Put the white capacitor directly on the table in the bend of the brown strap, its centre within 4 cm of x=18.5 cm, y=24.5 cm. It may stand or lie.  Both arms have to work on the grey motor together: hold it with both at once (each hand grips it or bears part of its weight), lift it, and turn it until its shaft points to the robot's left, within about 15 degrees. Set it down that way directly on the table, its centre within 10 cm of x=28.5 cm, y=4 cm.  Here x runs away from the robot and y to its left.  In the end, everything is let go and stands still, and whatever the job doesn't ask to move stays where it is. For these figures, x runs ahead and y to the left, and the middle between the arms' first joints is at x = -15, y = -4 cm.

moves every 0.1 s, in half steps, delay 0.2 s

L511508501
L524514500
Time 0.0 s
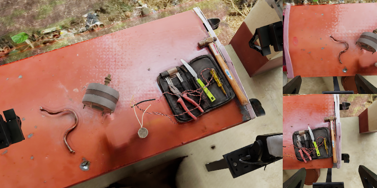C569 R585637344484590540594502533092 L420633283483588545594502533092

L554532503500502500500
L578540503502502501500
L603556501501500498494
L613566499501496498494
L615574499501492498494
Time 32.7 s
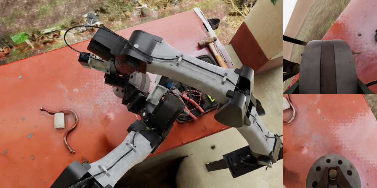C569 R478671333467592522520484597015 L497679327464539585569572496074

R490400526548482515490 L521406556566468457490
R488408527546484514490 L518412552565470455490
R487414529543488511490 L515416549561472453490
R487418529542490508490 L514416546560474450490
R483424527539494507490 L511420543558478450490
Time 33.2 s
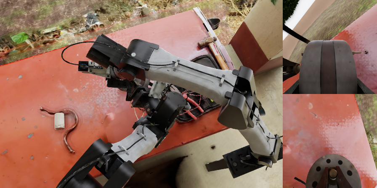C569 R478675338471589536507464593015 L498682336457525587575564518074

R479440526535496505490 L507434538553480447490
R478450525529500504490 L507444534547484449490
R475454526524500504490 L507446532545486450490
R475446526524502506490 L507440532542488451490
R477440522522502510490 L507434527540488455490
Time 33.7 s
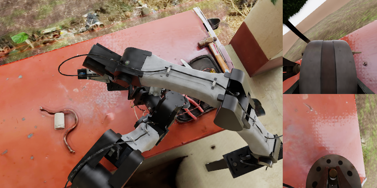C569 R478680340478586546497453588015 L498684340456518588580552530074

R477432521522502514490 L511430525541488459490
R479430521521502516490 L511430525540488461490
R478428519519502517490 L510430522536488464490
R477426516518500519490 L510430522535488466490
R484448510511500514490 L508450517524490476490
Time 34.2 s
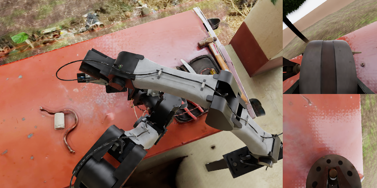C569 R477685341483586548494451587015 L498688341457518588583546531074

R492474503506498505490 L507472514514492484490
R500496496500498500490 L505490509505494494490
R508516488494496493490 L503508503494496504490
R508516488494498493490 L503506503497496503490
R507514490496498494490 L503506503
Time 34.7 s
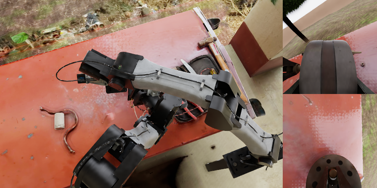C569 R477685341483586548493450587015 L498688341456518588583545532074

R504512491495498496490 L503506503
R504512491495498496490 L503506503
R504512491 L503506503
R504512491 L503506503
R504512491 L503506503
R504512491 L503506503
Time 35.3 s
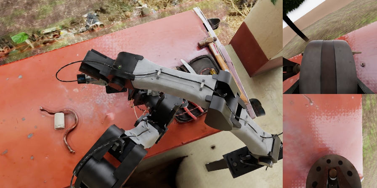C569 R477685341483586548492451587015 L498688341455519587583545533074

R504512491 L503506503
R504512491 L503504503
R504512491 L501504503
R503512493 L501504503
R501512492 L501504503
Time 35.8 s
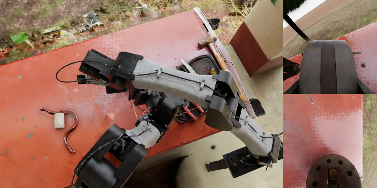C569 R477685341484587547491451587015 L498688341454519587582545534074

R500498500500500500540 L500500500500500500490
R498484510505498504540 L499494497503496497490
R496484509505498504529 L499494497
R497486507 L497494497503498497490
R506470496 L496494498503498497490
R513454486 L495494496
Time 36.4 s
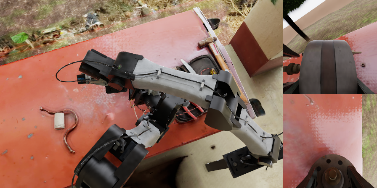C569 R477685341484586548491451587055 L498688341454519587582546534074

R516434470 L497494497
R512410455505498509500 L497494497
R513398447498496514500 L497494497
R520398446489496519500 L497494497
R548398478476506529500 L495494498503498497490
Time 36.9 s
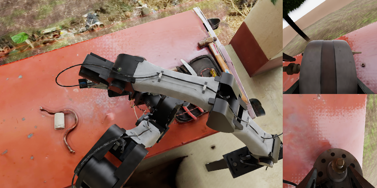C569 R480682336487588547488452587055 L498688341454519587582546534074

R571400504462512535500 L495494498504496495490
R577398495450510543500 L491492496507498490490
R570394481445506549500 L486490496509498484490
R558396450440498554500 L481494494513498477490
R550400433439494556500 L475494493514498474490
